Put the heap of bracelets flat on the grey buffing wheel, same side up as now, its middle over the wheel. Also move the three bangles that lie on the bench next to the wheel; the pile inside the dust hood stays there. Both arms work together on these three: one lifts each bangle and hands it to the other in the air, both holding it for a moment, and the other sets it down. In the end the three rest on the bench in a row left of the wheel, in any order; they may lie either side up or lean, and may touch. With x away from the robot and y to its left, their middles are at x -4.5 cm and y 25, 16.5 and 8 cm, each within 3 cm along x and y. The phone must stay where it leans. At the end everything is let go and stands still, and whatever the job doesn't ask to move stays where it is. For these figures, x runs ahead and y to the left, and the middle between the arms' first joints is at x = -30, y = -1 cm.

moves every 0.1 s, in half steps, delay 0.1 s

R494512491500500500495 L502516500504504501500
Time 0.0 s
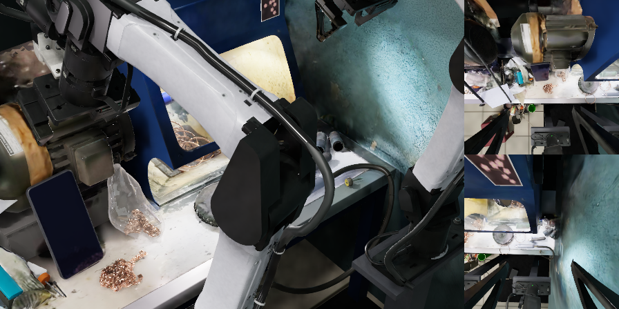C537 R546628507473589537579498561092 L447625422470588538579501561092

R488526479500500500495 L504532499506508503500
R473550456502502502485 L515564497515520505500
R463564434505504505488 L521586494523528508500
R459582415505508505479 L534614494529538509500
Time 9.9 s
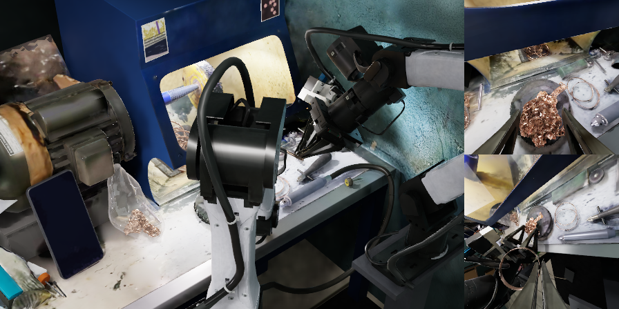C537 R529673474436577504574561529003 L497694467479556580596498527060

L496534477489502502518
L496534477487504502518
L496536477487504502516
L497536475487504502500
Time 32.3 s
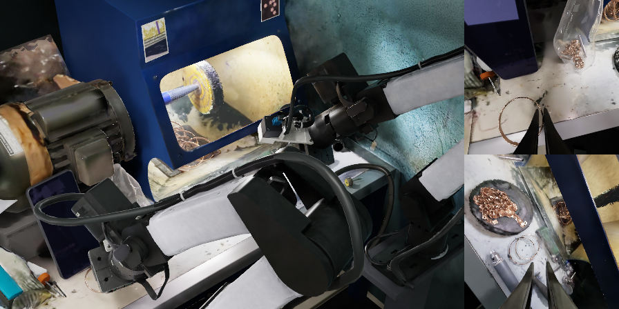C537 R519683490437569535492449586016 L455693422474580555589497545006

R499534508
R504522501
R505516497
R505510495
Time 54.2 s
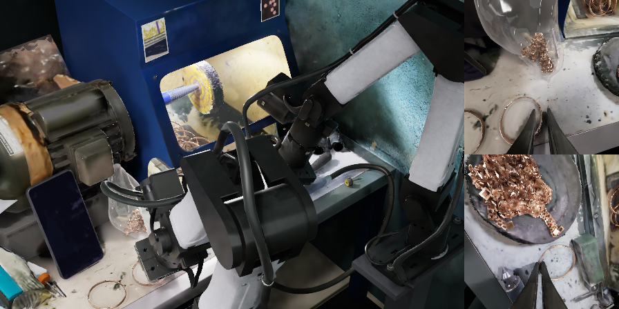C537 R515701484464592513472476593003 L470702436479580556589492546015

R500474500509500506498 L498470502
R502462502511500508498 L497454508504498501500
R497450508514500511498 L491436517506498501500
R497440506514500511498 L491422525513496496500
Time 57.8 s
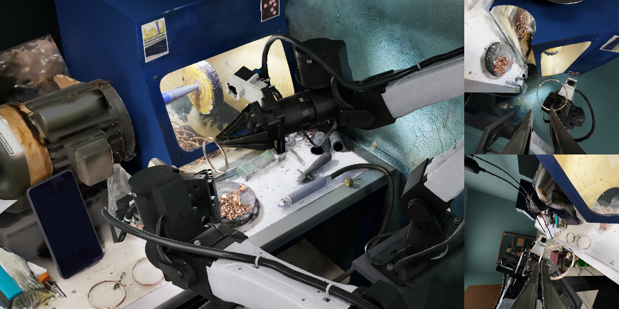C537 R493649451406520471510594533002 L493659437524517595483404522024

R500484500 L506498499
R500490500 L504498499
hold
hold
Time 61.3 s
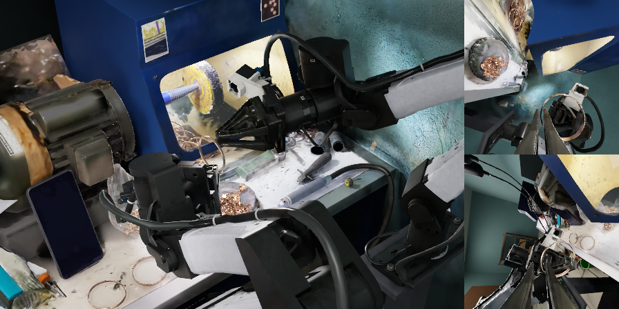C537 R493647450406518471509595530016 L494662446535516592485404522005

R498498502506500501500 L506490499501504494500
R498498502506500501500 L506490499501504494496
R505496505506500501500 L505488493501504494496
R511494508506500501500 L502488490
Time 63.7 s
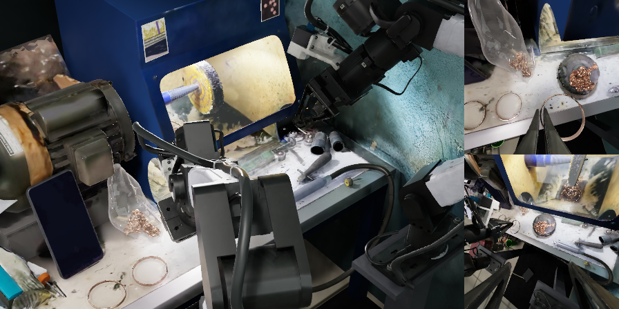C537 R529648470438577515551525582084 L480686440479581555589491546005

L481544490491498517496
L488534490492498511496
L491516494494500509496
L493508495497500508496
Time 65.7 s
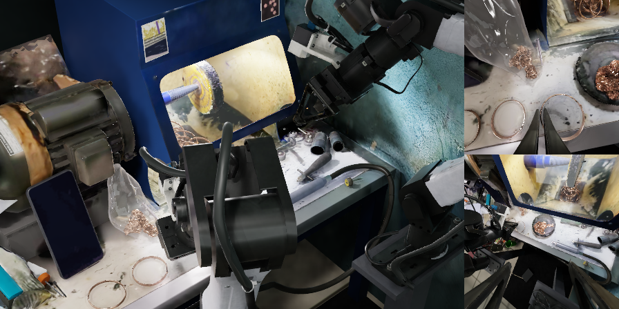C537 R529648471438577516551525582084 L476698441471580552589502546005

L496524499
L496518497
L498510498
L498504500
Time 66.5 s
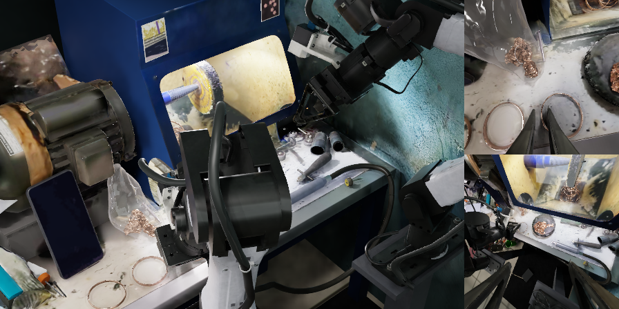C537 R529648471438577516551525582084 L476702441471581551589503546016

hold
hold
L500496502
L500492502
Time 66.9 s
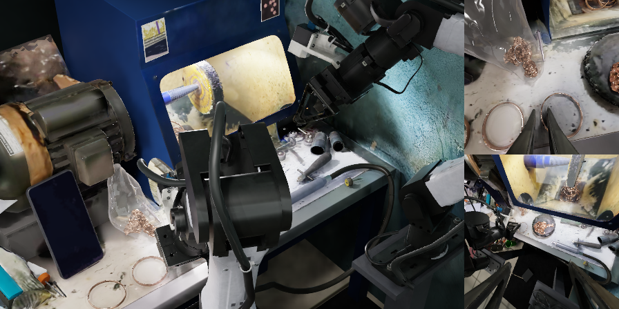C537 R529648471438577516551525582084 L476702441472581551589502546015

L500480502
L500470502
L499452508
L495434515508500503500
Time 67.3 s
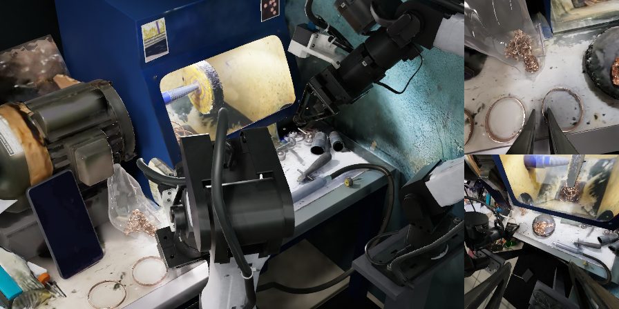C537 R529648471438577516551525582084 L476702438473583548589503546015

L497408516512500502514
L500396510514500503514
L505384497514500501533
L509380485512500500527
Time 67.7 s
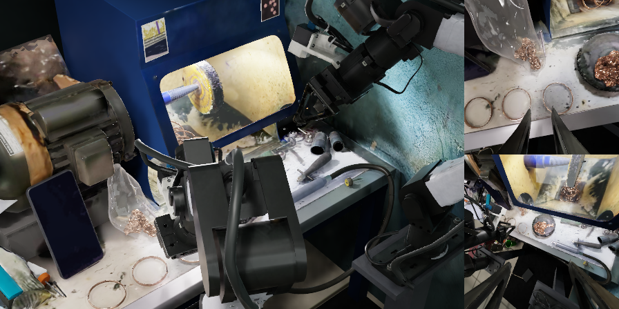C537 R529648471438577516551525582084 L477692435474585546589503545036

L512382482514498501535
L511388484514498501523
L508410489514498499518
L509430498513498498509
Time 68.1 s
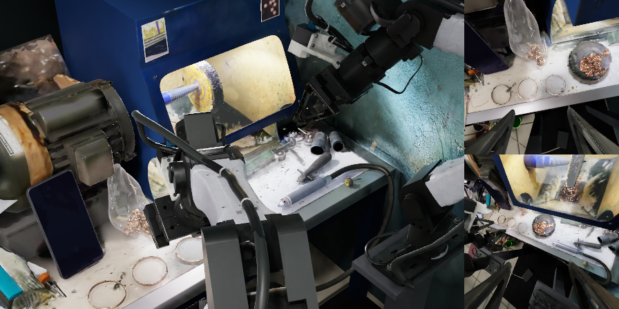C537 R529648471438577516551525582084 L479677429474585546589502546079

L506452503510498500500
L502466509510498500500
L502472511508498499500
L504474509508500499500
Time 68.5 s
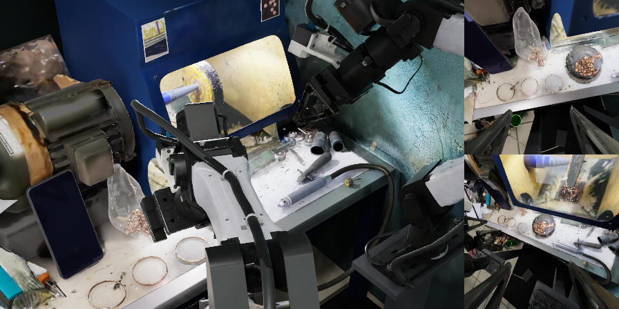C537 R529648471438577516551525582084 L479673428474584548589501546085

L502474511508498499500
L502474511508498499500
L502480509506500499500
L503488505
L502496500
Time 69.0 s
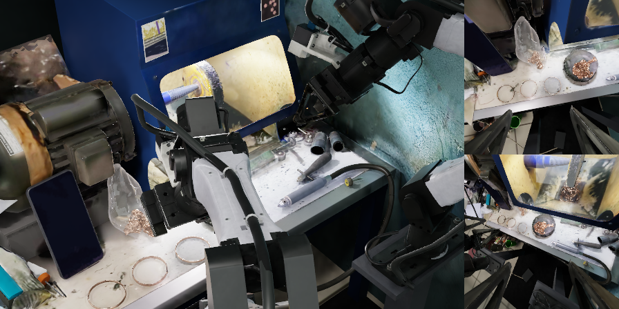C537 R529648471438577516551525582084 L479670429474583550589500546085

hold
hold
hold
hold
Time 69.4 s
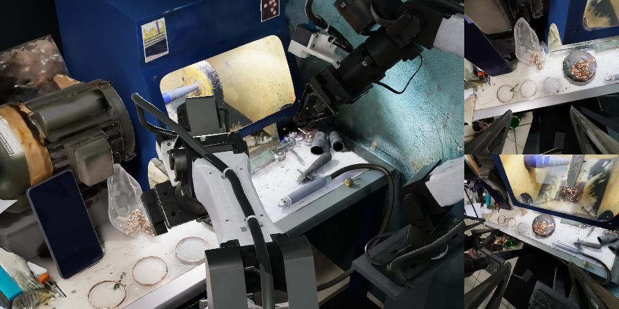C537 R529648471438577516551525582084 L480670429474582550589500546085

hold
hold
hold
hold
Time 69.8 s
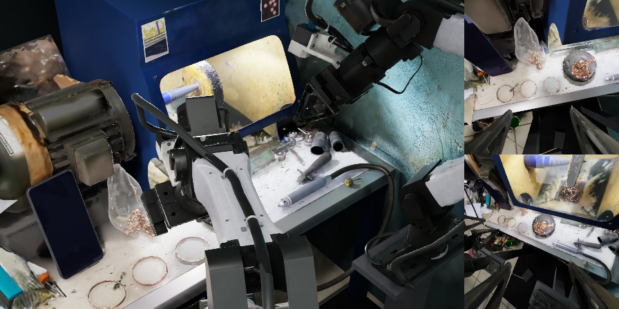C537 R529648471438577516551525582084 L480670429474582550589499546085

hold
hold
hold
hold
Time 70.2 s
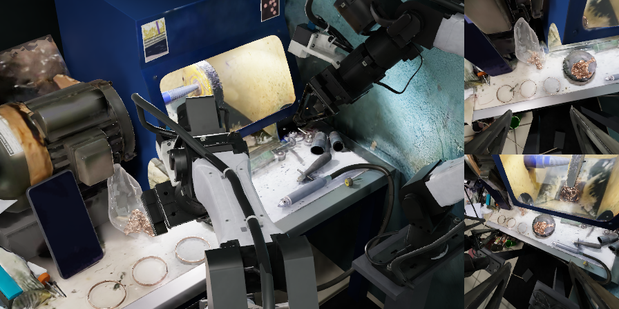C537 R529648471438577516551525582084 L480670429474582550589499546085

hold
hold
hold
hold
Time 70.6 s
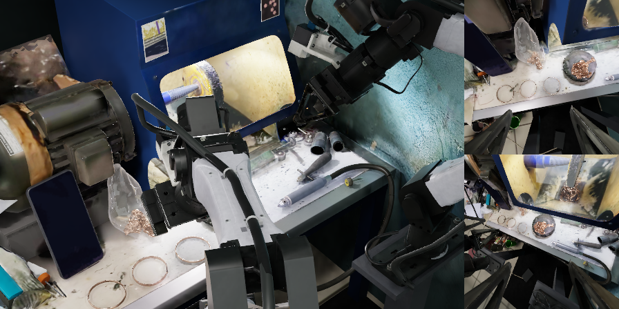C537 R529648471438577516551525582084 L480670429474582550589499546085

done
